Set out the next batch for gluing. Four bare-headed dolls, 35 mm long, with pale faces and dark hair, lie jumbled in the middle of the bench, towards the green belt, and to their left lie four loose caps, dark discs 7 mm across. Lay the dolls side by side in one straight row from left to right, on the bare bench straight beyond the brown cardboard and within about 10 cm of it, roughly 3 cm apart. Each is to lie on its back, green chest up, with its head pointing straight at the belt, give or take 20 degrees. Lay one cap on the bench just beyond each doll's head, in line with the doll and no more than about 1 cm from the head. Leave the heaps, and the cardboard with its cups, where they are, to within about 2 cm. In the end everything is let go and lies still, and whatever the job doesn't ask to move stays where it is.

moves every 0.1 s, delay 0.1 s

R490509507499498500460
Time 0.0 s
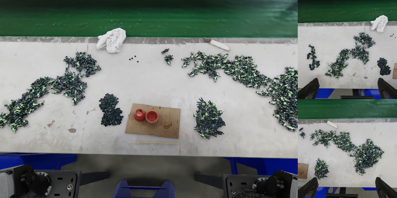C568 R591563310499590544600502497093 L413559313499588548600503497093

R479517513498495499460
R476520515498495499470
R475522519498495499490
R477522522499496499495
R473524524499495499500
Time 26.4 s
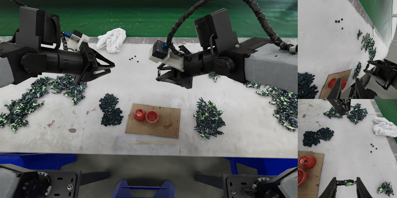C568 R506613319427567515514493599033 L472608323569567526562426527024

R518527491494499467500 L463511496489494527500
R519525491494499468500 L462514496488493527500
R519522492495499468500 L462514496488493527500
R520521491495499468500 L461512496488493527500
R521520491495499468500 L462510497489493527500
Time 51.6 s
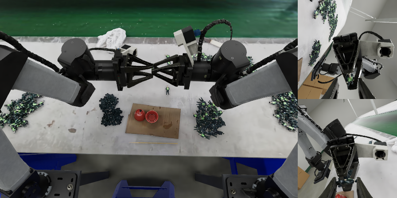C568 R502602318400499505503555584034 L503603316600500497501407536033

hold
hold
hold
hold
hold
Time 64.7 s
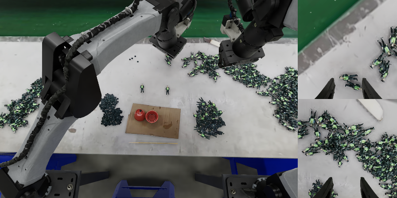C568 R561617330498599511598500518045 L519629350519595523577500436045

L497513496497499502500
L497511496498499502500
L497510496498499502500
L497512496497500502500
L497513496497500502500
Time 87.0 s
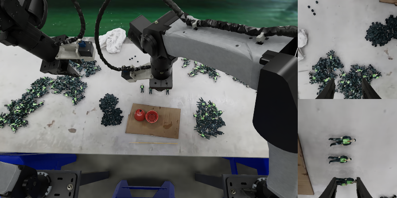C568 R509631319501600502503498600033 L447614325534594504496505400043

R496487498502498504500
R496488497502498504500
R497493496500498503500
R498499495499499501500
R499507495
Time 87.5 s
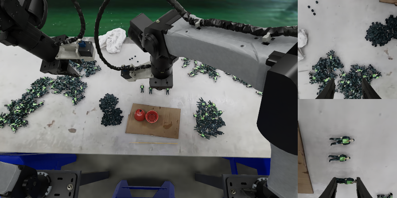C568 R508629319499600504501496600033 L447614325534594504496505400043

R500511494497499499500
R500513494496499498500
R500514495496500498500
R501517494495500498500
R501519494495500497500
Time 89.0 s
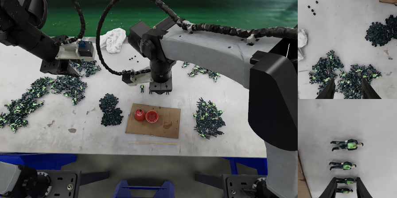C568 R509634317502600500501500600033 L447614325534594504496505400043

hold
R500499499500500500514 L500500500492479499500
R500498500500500500511 L500500500484457498500
R500498501501500500506 L500500500478439497500
R501499502 L500500501474430496500
R499486504503500502500 L513503507480440499473
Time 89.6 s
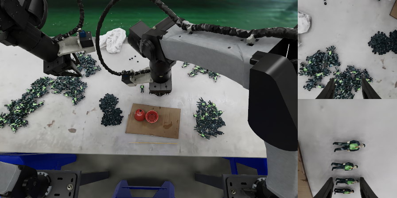C568 R508634317502600499501501600044 L447614325534594504532492406043

R497474506506500504500 L526505514485453502473
R496472507506500505500 L527505515491469503486
R497471507507500505500 L531507523495474504500
R497473506506500505500 L530508527496474506500
R498478505505500504500 L527508527497477506500
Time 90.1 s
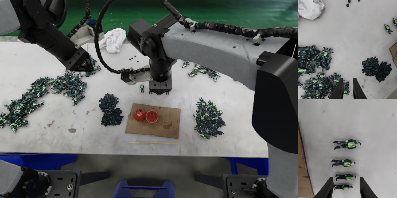C568 R508631318500600501501499600044 L456615326529596503571480433017

R499481505504500503500 L532508528498477506500
R499482505504500503500 L533509527497476507500
R499482505504500503500 L528509525498478507500
R499481505505500503500 L530510523497477507500
R499480505505500503500 L529512521495476508500
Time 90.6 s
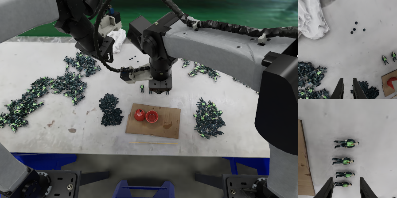C568 R508630318499600502501498600044 L470617335521597507586484452017

R499480505505500503500 L526510521496478507500
R510474505505500503500 L528513519495478508500
R521469505505500503500 L528515516494477509500
R524468503504500502500 L524515515495479509500
R535471503503501501500 L520522511494480509500
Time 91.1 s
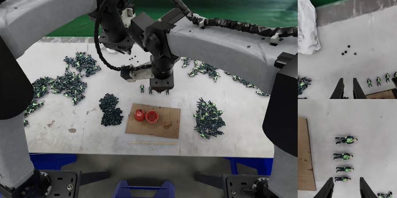C568 R509626318497600504500496600044 L484619344514599508596488474017

R542477501 L514527506493480509500
R546481498 L512530507494480509500
R547480499 L506525504495485508500
R545479500502498501500 L500517499496490506500
R544481499502498501500 L496509498498494505500
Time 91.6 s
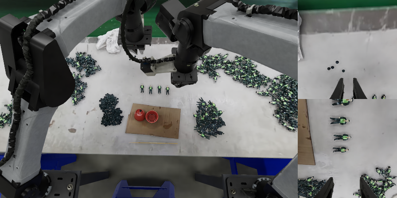C568 R524620319497600504502496600044 L492626348507600505600493493017

R545482498502498501500 L495506499499496504500
R546483497502498500500 L496506501499498504500
R544484497502498500500 L497506501500498503500
R545484497502497500500 L498506502
R546484496501497500500 L498508500
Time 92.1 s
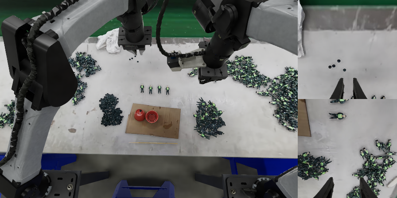C568 R541615319496600505503495600044 L491626347504600504600496497017

R545485495501497500500 L499507500
R544485494 L500506499
R540487493501497500500 L500504499
R535488492501497500500
R530489492
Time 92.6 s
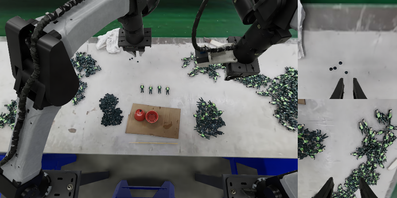C568 R557611320496600505503495600044 L491628347503600504600497498017

R520491492
R516492493
R515493493
R516493494
R516492494
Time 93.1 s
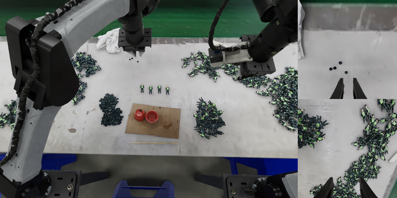C568 R564609319495600505501495600044 L491628347502600503600498498017

R514492494
R513491494
R513491494
R512491495
R509492495
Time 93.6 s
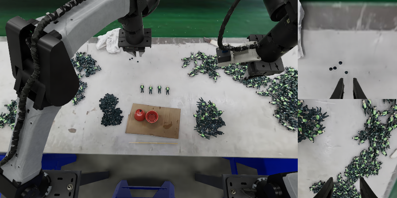C568 R568609319495600504501496600044 L490628347502600503600498498017

R506492495
R505492496
R504492496
R504492496
R504494496
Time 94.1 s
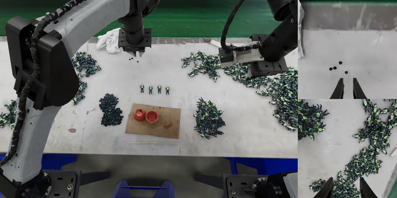C568 R569608319495600505500495600044 L490628347502600503600498498017

R503498496
R502502497
R501503498
hold
hold
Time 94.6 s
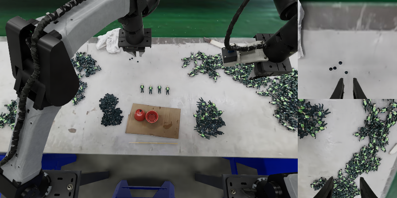C568 R570606318495600506500494600044 L491628347502600503600498498017

hold
L500501499
L499504498499500501500
L499507497498500501500
L499508498498500501500
L499511498
L498514497497500502500
L498516497496500502500
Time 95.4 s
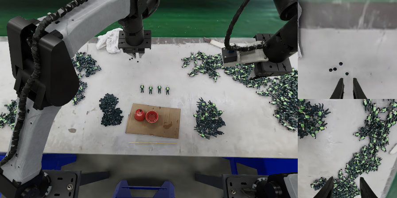C568 R570606317495600506501494600044 L490630346502600502600498498017

L498517497496500502500
L498517497496500502500
L499513497497500502500
L499509498
L499508498
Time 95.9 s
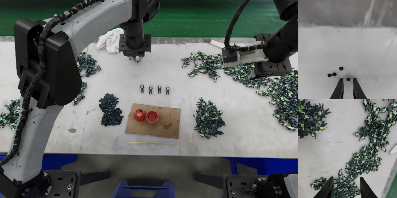C568 R570606317495600506501494600044 L490633346500600500600500498017

L500507499
L500507499
L499507499
L500506499
L500504500
L500503500
L500503500
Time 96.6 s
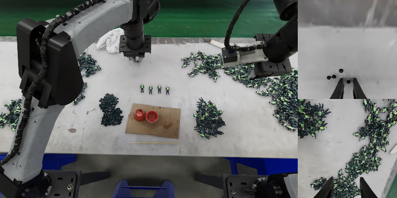C568 R570607317495600506501494600044 L490634346500600499600500498017

L500503500
L500503500
L500503499
L499503499
L499503499
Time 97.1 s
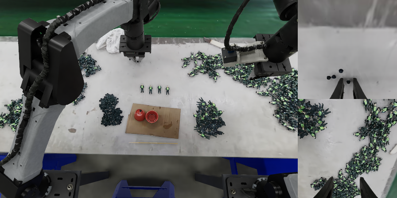C568 R570607317495600506501494600044 L490634346499600499600501498017

L499503499
L499502499
L499502499
L499502499499500500489
L499502499499500500488
L498502499500500501495
L498502499
L498502499
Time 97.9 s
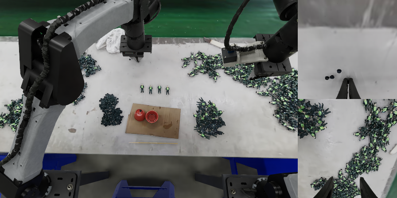C568 R570607317495600506501494600044 L490634346500600499600500497005

L497502498
L499488501502500499506
L500474503505500497500
L501475503505500497500
L502475504505500497500
L502475504505500497500
L502475504504500497500
L502476504504500497500
L502475504504500497500
L503476503504500497500
L503477503504500498500
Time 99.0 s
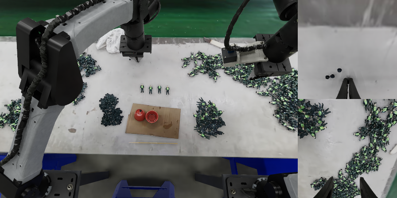C568 R570607317495600506501494600044 L490633345500600499600500497005

L503482504504500498500
L502490503503500499500
L501498502
L500502501
L500503502
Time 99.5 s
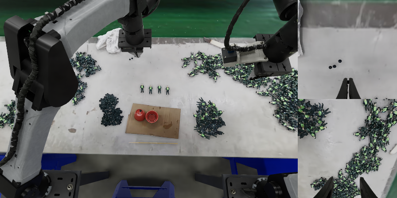C568 R570607318495600506501494600044 L491628346502600503600498497005

L500502501
L500502501
L500502501
L500502500
L500502500
L500502500
L500502500
L500502500
L510492492
L521482484
L531482475499500499500
L536487468
L532496466497499500500
L530497468497498500500
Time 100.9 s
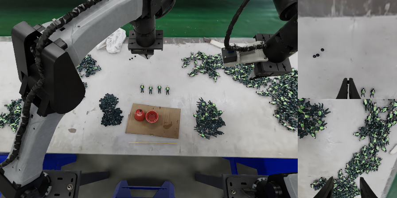C568 R570607318495600506501494600044 L501623340503600505600497495005

L530497470498497499500
L530497471498496499500
L529504473499496499500
L526510477499497499500
L520516481498497500500
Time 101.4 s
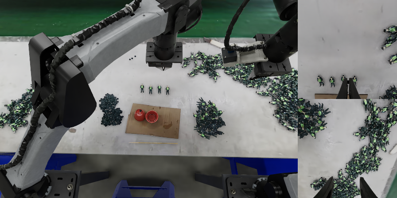C568 R570607318495600506501494600044 L513623329504600504600497494005

L511516488498497500500
L504515494498497500500
L500515497497497501500
L499511498498498501500
L500509499
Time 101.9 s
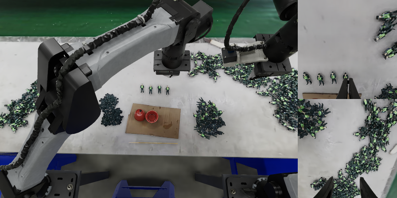C568 R570607318495600506501494600044 L517625324504600504600496495005

L500509499
L499510499
L498515498497499502500
L497520497496499503500
L496523496495499504500
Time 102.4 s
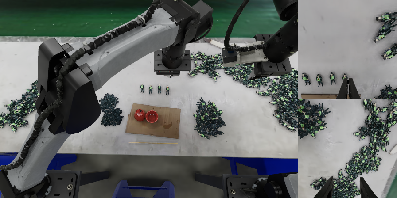C568 R570607318495600506501494600044 L518626325504600504600496496005

L496521496496499503500
L497517496496500503500
L497514497497500502500
L498513497497500502500
L498511498497500502500
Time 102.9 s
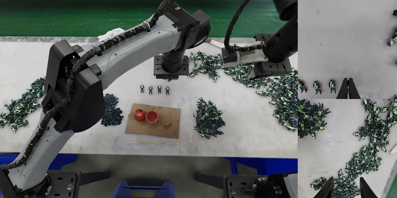C568 R570607318495600506501494600044 L517631324501600501600500497005

L498510497
L499508497
L500505498
L500504497
L500505497
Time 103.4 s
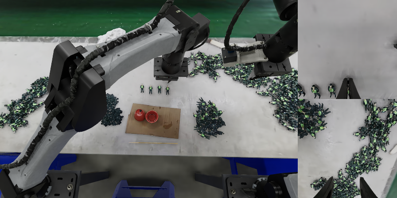C568 R570607318495600506501494600044 L516633323499600500600501497005

L499505496
L499504496
L499504496
L500502497
L500502496
L500502497
L500502498
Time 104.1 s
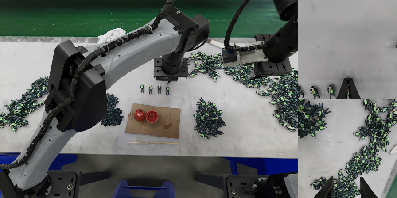C568 R570607318495600506501494600044 L516634323499600500600501497005

L499502499
L499502499
L499502499
L499502499
L499502499
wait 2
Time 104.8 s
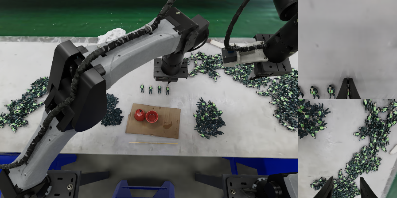C568 R570607318495600506501494600044 L516634323499600499600501497005

hold
L500500500500500500514
L500499500500500500512
L500499499500500500507
L502499500
L504486502502500496500
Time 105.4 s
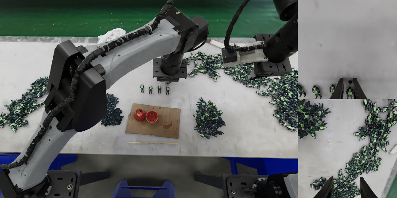C568 R570607318495600506501494600044 L515634323498600499600502497017

L506472504504500494500
L506469504505500493500
L507466504505500493500
L496462514506502494500
L487459524506503495500
L477462533506505496500
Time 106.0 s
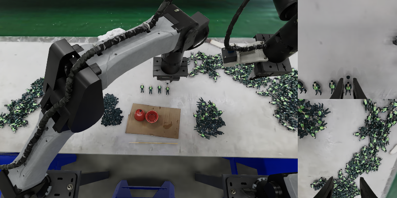C568 R570607318495600506501494600044 L516632323501600500600499496017

L469465539506506496500
L471469535506507497500
L472471532506508498500
L474472531507509498500
L477472530507509498500
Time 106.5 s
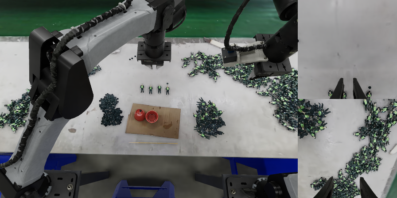C568 R570607318495600506501494600044 L504629336501600501600499494017

L474474533507509498500
L471476536508509498500
L472481533507508499500
L475492529506508500500
L481498525506508500500
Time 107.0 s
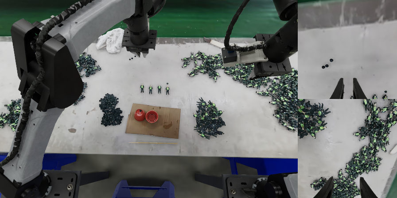C568 R570607318495600506501494600044 L493627346503600504599497487017

L486503521505508500500
L492504516505506500500
L495503511504504501500
L498501508503503501500
L499498508503502500500
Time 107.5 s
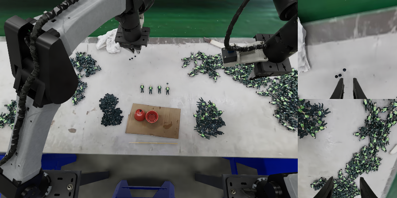C568 R570607318495600506501494600044 L489628351504600506598497481017

L499498507503502500500
L499497507503502500500
L498503505501501501500
L497508503
L497511501499500502500
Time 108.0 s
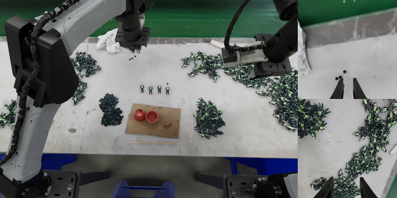C568 R570607318495600506501494600044 L489629351503600506598498479017

L498511500
L497511499498500502500
L497511498497500502500
L497511498497500502500
L498509498
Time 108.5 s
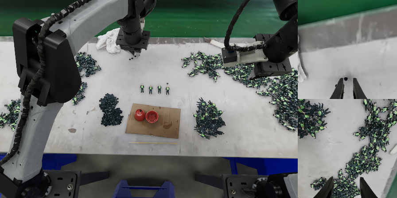C568 R570607318495600506501494600044 L488633351501600505598500479017

L498503499
L498503499
L498503499
L498503499
L498503499
L498503499
L498503499
L498503499
L498503499
L498503498
L498503499
L498503499
L498503499
L499503499
L498503499499499501489
L498503499499499501489
L499503498499500500495
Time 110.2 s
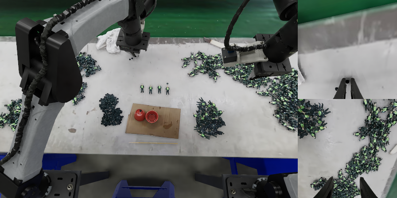C568 R570607318495600506501494600044 L488634351501600504598500479008

L499503498
L499503498
L499503498
L501489501501500499506
L502475503504500497500
L502475503504500497500
L502476503504500497500
L502476503504500497500
L502476503504500497500
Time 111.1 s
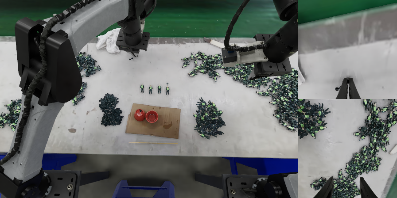C568 R570607318495600506501494600044 L488634351501600504598500479005

L502476503504500497500
L502476503504500497500
L503477503504500497500
L504479502503500498500
L504486501
